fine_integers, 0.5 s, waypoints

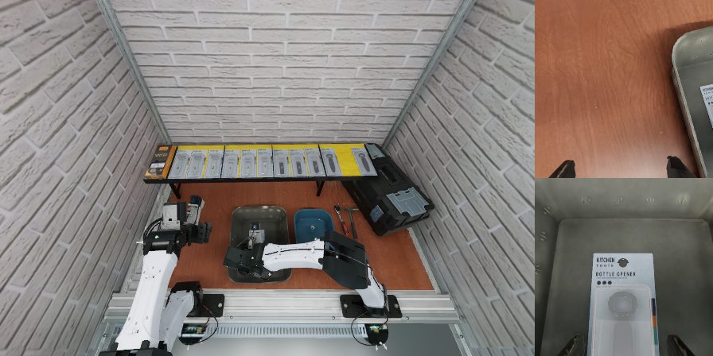R 202 96 52, 66 1 -75, 4 -100 2, 60. L 225 296 162, 56 -11 -82, -18 -98 1, 60. Camera -124 61 886, 63 -1 -78, 0 -100 1
20194,9642,5180,29350,677,11154,6022,22521,29607,16165,29264,-2568,9176,5971

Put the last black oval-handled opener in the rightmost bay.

19933,9799,2495,29374,707,11122,5918,22522,29638,16164,29284,-2560,9180,5942
